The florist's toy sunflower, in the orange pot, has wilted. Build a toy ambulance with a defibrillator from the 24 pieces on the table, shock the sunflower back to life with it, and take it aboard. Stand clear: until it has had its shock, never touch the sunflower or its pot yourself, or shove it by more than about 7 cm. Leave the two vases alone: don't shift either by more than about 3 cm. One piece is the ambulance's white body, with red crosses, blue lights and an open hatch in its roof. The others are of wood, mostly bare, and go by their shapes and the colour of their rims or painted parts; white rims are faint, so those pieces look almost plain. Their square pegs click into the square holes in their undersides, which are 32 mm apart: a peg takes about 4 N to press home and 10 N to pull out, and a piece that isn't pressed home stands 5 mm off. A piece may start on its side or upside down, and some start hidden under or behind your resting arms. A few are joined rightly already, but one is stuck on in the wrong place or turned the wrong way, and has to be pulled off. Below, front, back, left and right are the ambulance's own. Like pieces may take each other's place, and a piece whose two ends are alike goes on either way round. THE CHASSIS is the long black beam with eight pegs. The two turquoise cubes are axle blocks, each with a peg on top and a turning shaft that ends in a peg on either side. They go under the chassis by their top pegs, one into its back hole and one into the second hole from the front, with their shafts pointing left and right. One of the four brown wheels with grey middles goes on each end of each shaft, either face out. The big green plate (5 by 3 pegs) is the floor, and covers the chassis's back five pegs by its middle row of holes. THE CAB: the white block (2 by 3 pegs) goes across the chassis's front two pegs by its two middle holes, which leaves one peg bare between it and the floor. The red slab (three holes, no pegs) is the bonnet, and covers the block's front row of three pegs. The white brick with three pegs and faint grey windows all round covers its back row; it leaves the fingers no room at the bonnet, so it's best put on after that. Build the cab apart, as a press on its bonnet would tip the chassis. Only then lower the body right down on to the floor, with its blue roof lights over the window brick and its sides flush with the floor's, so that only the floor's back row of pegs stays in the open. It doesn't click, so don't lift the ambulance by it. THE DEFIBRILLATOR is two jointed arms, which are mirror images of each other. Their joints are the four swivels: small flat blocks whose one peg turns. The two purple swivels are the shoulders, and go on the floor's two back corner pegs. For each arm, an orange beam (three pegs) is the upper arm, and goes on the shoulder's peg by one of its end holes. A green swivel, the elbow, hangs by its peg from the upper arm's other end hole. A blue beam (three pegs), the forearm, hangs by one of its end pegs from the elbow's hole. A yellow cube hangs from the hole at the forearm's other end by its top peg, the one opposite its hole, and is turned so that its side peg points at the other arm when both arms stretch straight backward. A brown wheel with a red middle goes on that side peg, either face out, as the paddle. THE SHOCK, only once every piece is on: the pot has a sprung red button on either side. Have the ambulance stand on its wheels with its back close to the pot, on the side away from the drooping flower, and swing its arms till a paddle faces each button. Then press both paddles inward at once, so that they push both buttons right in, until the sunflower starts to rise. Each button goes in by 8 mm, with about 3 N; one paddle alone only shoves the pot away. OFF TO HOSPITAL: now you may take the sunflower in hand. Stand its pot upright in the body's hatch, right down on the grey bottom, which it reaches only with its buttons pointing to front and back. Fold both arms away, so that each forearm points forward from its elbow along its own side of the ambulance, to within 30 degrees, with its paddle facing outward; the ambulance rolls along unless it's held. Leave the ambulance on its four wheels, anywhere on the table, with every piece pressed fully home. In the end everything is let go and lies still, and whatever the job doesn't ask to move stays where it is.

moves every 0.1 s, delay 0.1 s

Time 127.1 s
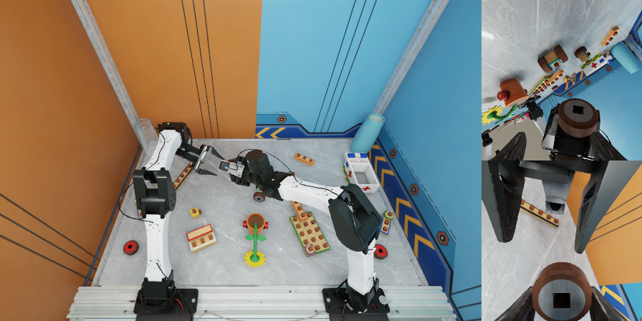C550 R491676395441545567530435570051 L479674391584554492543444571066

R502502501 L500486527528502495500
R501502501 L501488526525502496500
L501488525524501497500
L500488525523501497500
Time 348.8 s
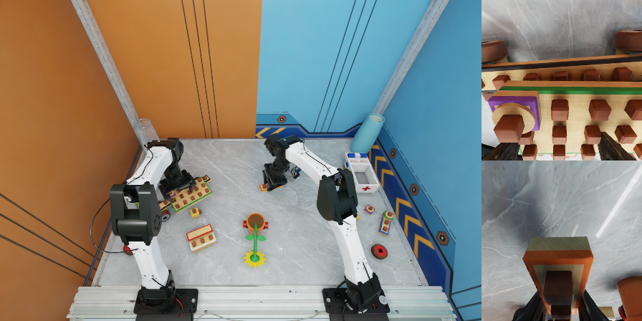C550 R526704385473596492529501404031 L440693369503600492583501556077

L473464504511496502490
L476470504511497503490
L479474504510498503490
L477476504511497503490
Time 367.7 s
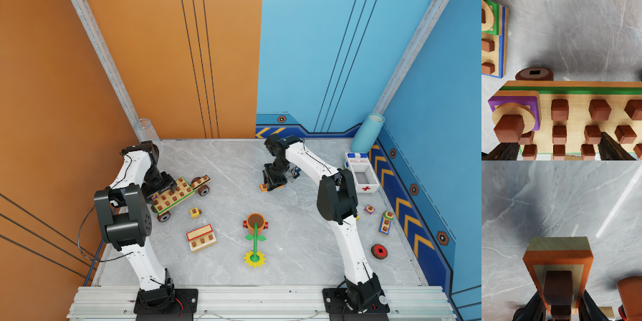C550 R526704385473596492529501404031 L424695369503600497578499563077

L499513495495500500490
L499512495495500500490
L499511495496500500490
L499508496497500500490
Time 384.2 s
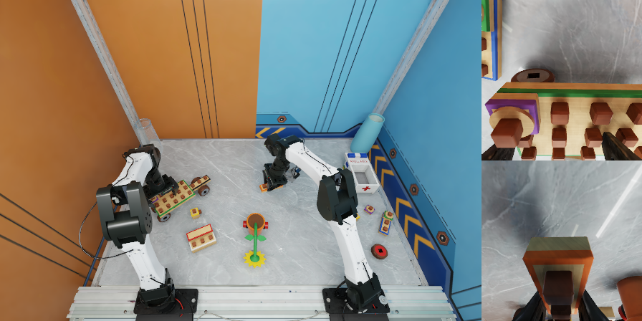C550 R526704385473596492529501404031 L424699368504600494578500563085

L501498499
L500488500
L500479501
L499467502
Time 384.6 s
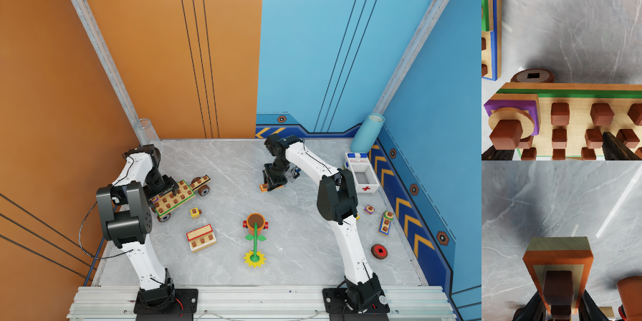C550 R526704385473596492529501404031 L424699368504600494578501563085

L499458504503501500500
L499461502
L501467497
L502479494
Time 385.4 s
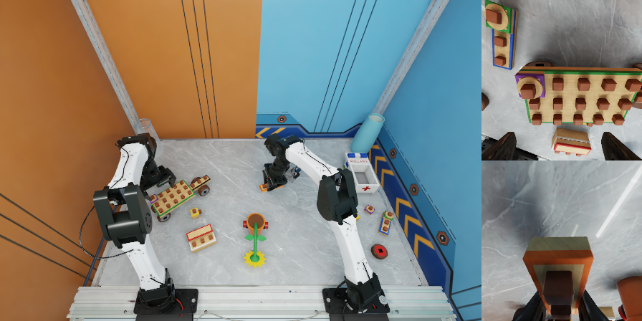C550 R526704385473596492529501404031 L424687369504600495578500563085

L500493500
L500493501
L500493501
L500493501
L500493501
L500493501
L500493501
L500494501
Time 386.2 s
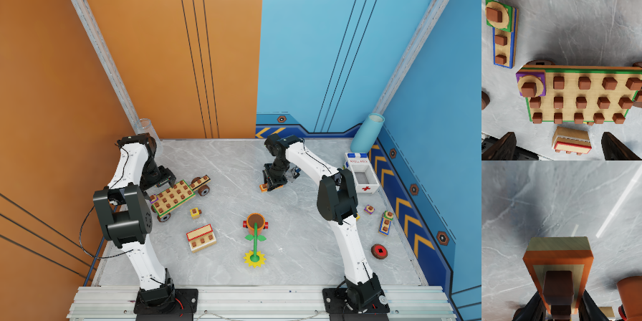C550 R526704385473596492529501404031 L424686369504600495578500563085

L500495500
L500496500
L500496500
L499496500
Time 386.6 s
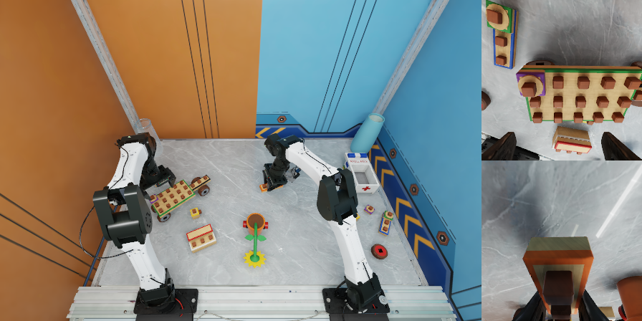C550 R526704385473596492529501404031 L424686369504600495578500562085

L499497500
L499497500
L499497500
L499497500
L499497500
L500497500
L499497500
L499498500
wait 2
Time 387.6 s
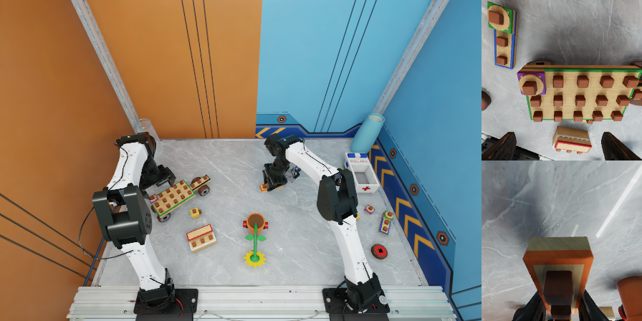C550 R526704385473596492529501404031 L423685369504600496578500562085

hold
R497497499500498500490
R494494497500496500490
R481503492500487499490
R470516487500478499490
R471531485499478498490
R480544484497482497490
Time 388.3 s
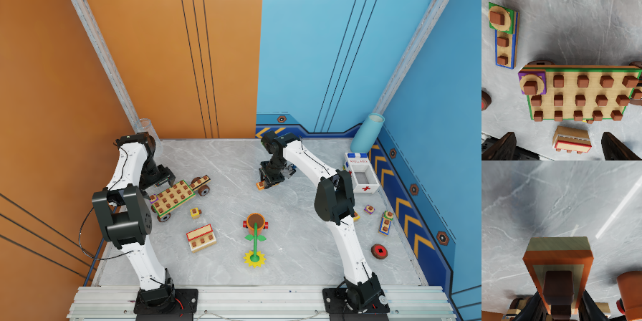C550 R521702385472596493539505408031 L423685369504600496578500562085

R494540491497490497490
R499532497498495498490
R501523502
R501519502
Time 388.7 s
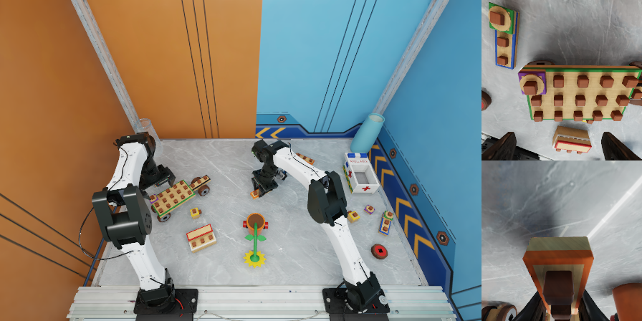C550 R516709381474596488550503413031 L423685369504600496578499562085

R502518501
R502518500498499498490
R503518499498499498490
R503516499498499498490
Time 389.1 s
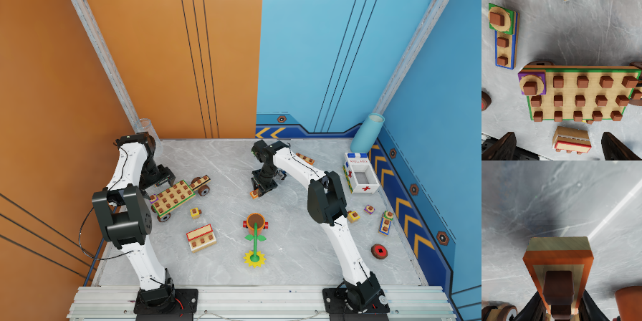C550 R516710381474596489550503414031 L423685369504600496578499562085

R502512500
R502510501
R502510501
R502510501
R502509501
R502509501
R502510501
R502510501
R502510501
R502509500
R502509500
R502509500
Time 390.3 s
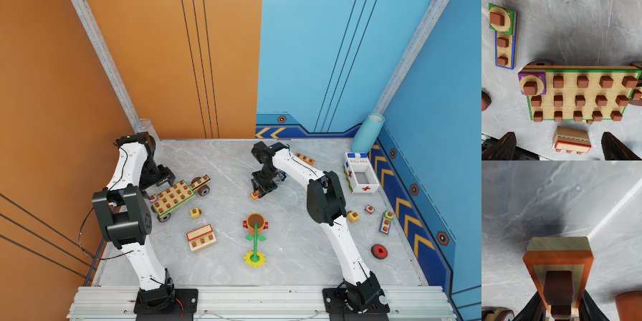C550 R516712381475596488551502414031 L423685369504600496578499562085

R502508500
R502507500
R502507500
R502507500
R502507500
R502507500
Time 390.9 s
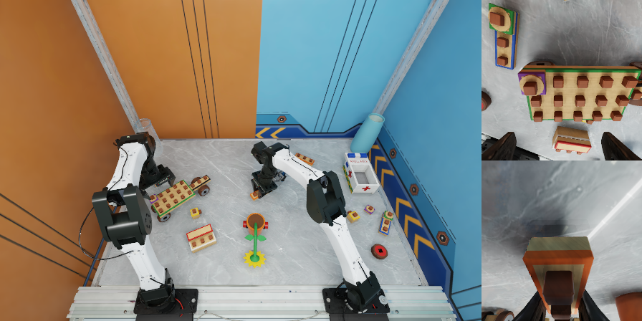C550 R516712381475596488551502414031 L423685369504600496578499562085

R502506500
R502505500
R501504500
R501503500
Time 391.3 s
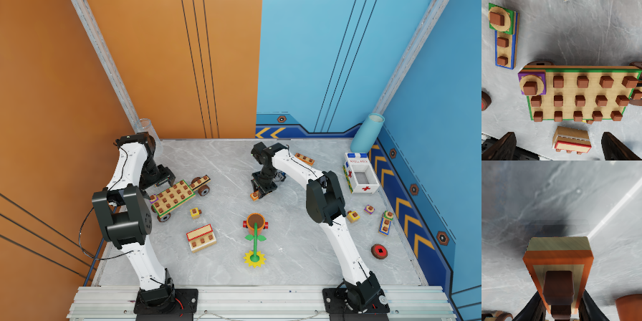C550 R517713381475596487551502414031 L423685369504600496578499562085

R501508500
R501512500499501499490
R502514500 L508501501501508501478
R502515499 L516502502501515502478
R502513500 L528503503501527502488
R501512500 L538502505502537503500
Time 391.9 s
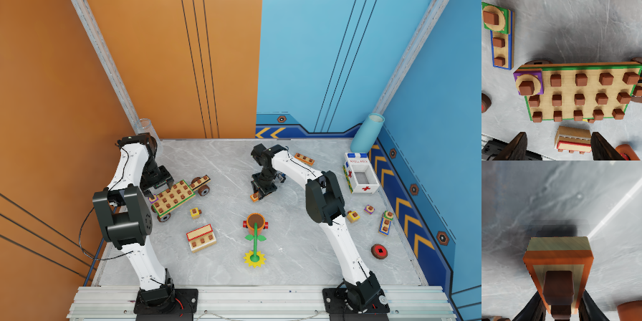C550 R517715381476596487551501414031 L426686369504600496583499556064

R501509501 L540503505502542504500
R501507500 L539503505502545505500
R501506500499501499517 L538503506502545505500
R502505499499501499517 L537503506502546505500
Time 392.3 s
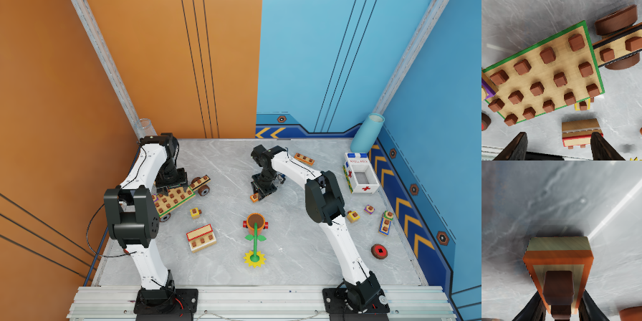C550 R517717381475596487551502414032 L441687369500600496599500512063

R502505499499501499516 L538505506502546505500
R502505499 L538506507501546506500
R502505499 L538508507501547506500
R502505499 L538509508500547507500
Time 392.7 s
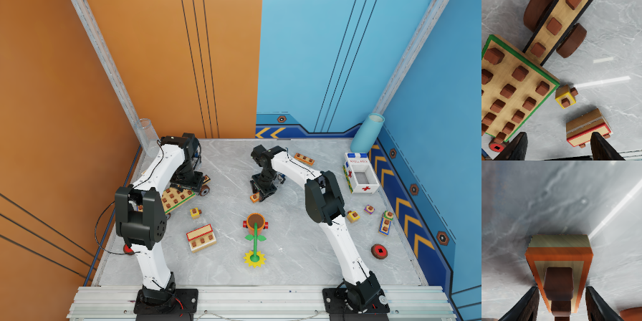C550 R517717381476596487551501414047 L455687369496600499594503466063

R503497500 L539510510500547507500
R504488502 L540511512500546507500
R507477503 L541508514500546506500
R509467505 L541507514501546506500
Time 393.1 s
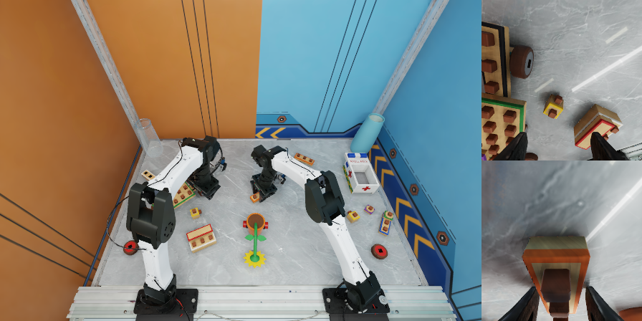C550 R517716381476596487550501414047 L466690370492600500572506431063

R521462500 L541507514501547507500
R533462494 L542508512500547507500
R550463486498499498500 L543509512500547508500
R559454484 L542509511500547508500
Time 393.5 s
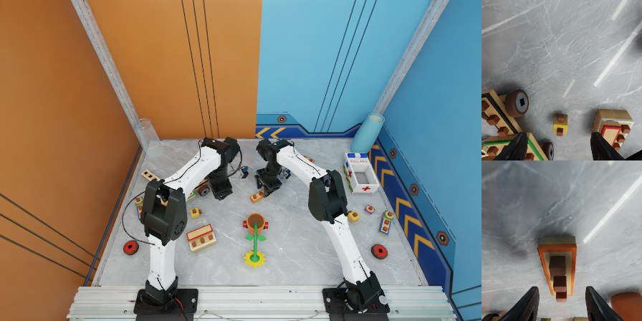C550 R526710382477596484549497413047 L481691372489599506528509404063

R563448485503498501500 L542509509499547508500
R561449487504497502500 L542509510499547508500
R560455486503496501500 L543509510499547509500
R560462483502495501500 L542510507499547510500
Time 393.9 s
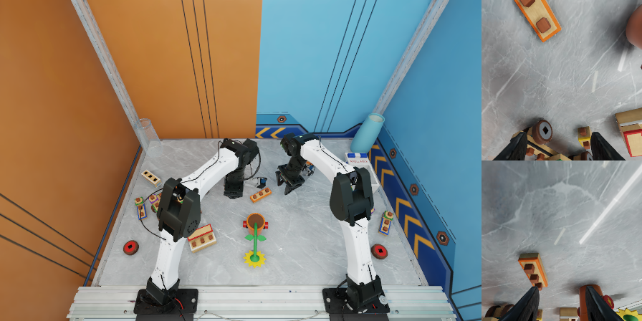C550 R547698380476596487547499411047 L495693375489599512481510402063

R554466481501495500500 L542510506499548511500
R549467481501495500500 L541510505499548511500
R536470484501495500500 L541511506499547511500
R527474485501495500500 L540512505498546512500
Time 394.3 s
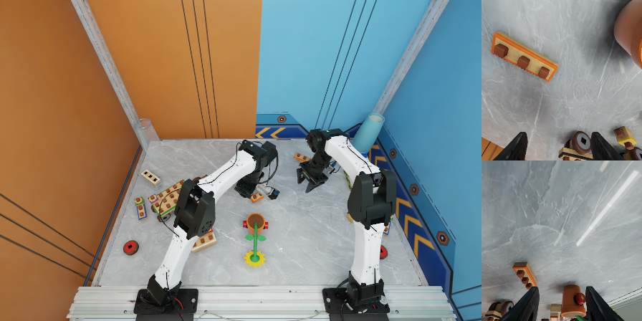C550 R564691377476596487546500411047 L509694376489598518439508421063

R514480486501495500500 L531521506498539511500
R505484488501496501500 L521529505498531510500
R500485490501497501500 L507531503498520509500
R499486492 L503528505499511506500
